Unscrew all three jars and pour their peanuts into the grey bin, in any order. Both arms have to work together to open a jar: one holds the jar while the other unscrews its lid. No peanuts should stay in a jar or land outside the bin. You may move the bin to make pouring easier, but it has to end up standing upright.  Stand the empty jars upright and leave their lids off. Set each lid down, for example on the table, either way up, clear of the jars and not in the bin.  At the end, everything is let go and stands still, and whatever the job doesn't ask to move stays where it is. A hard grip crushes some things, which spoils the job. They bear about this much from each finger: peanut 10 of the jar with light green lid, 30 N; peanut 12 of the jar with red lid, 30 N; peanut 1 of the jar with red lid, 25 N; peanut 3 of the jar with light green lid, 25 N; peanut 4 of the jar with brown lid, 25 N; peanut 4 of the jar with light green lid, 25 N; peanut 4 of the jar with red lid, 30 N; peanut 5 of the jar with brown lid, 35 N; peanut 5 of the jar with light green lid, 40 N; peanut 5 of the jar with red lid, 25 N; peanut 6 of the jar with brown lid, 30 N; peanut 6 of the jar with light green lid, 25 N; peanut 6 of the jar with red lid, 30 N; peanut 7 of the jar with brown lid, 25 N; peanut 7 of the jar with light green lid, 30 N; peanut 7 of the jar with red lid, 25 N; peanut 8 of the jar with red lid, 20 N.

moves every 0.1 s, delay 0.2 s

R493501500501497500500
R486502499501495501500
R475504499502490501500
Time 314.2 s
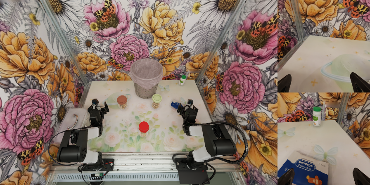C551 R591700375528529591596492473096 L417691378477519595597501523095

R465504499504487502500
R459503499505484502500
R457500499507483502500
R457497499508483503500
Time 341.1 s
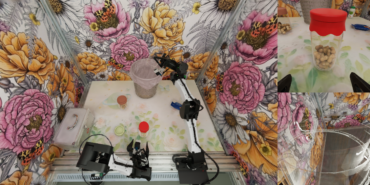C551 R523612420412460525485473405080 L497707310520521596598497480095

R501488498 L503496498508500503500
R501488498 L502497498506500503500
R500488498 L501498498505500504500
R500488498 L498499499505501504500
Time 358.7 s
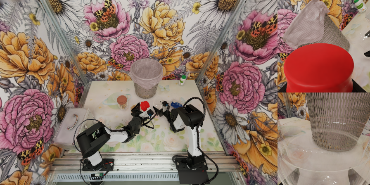C551 R533711385441509580580497560080 L501681364525505597564574479070

R494507488499494502490 L505481501504502495490
R494506488499494502490 L505481501505501495490
R494507488499494502490 L504481501505501495490
R494507488499494502490 L504480501505501495490
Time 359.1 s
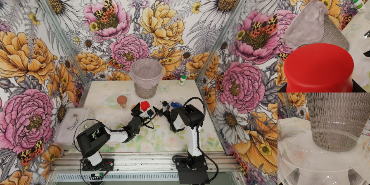C551 R533711385441509580580497560080 L502681364525505597564574479070

R494506488499494502490 L505480501505501495490
R494507488499494502490 L504480501505501495490
R493507488499494502490 L504480501505501495490
R494507488499494502490 L505480501505501495490
R494507488499494502490 L504480501505501495490
R494507488499494502490 L504480501505501495490
R493507488499494502490 L505480501505501495490
R494507488499494502490 L504480501505501495490
R494506489499494502490 L504480501505501495490
R494506489499494502490 L505480501505501494490
R494506489499494501490 L504480501505501494490
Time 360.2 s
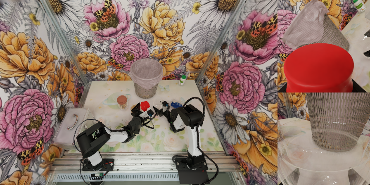C551 R533711385441509580580497560080 L502681364525505597564574479070

R494506489499494501490 L504480501505501494490
R494506489499494502490 L504480501504501495490
R494506489499494502490 L504480501505501495490
R494506489499494501490 L505480501505501495490
R494506490498494501516 L505480501505501494490
R495505491498495500516 L504480501505501494490
R497505493498497500513 L505480501505501494490
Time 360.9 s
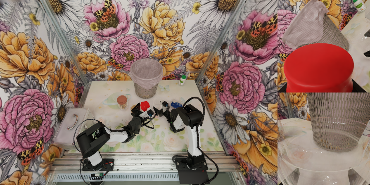C551 R532711384438509578578498562088 L502681364525506597564574479070

R499502496 L505480501505501494490
R506497490 L505480501505501494490
R513494483498500499500 L505480501505501494490
R520486475497500498500 L505480501505501494490
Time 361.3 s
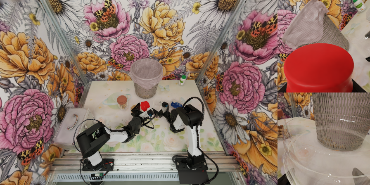C551 R531712383437510577577498564095 L502681364525506597564574479070

R524474474499500498500 L504481501504501495490
R526470474499500498500 L503485500504501496490
R526480473496500497500 L501490499502501497490
R519493478486501500500 L501494499
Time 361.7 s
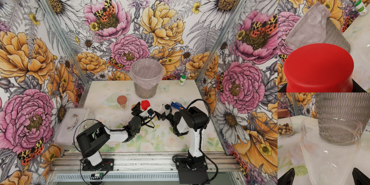C551 R538706374437510577577498564095 L502678364526502597566572481070

R513499484479502504500 L501495499
R508501489473503508500 L501496499
R508504490468504511500 L501496499
R508506491465505512500 L501496499
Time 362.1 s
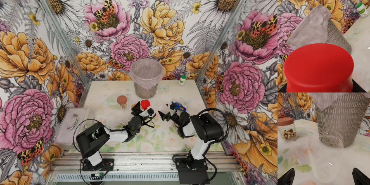C551 R542697369437513576577505563095 L502677364526502597567572481070

R507504494465506513500 L501496499
R505500495465507513500 L501496499
R505498495465508513500 L501496499
R504496494464508512500 L501496499
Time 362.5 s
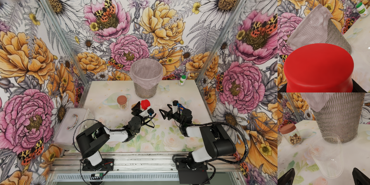C551 R542693368437522574577530557095 L502677364526502597567572481070

R504495493465509512500 L501498499
R503494492465509512500
R503493490464510511500
R503490489465510510500
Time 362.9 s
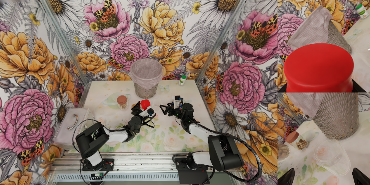C551 R542686369437531571574553542095 L503676364526501597567572481070

R502487488466510510500
R501486485466510509500
R500485483466511509500
R499484481466511509500
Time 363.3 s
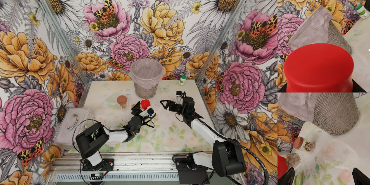C551 R541678369438542566569570520095 L503676364526501597567572481070

R499483480466511508500
R499484479466511508500
R498485479465511507500
R497490478464510507500
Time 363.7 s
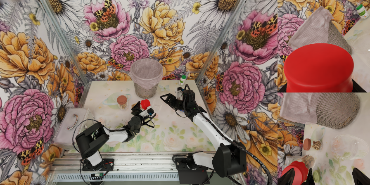C551 R539667368438549561560580498095 L503676364526500597567571481070

R496491476463510507500
R495491475464510507500
R494491473465509507500
R497497475472507504500
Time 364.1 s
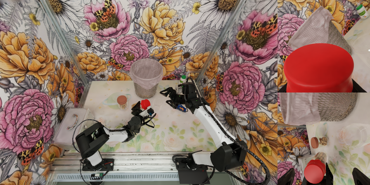C551 R536659368437558552551581472095 L503676364526500597567571481070

R498499475473507504500
R498500476474506503500
R497497478476505503500
R499498480481504502500
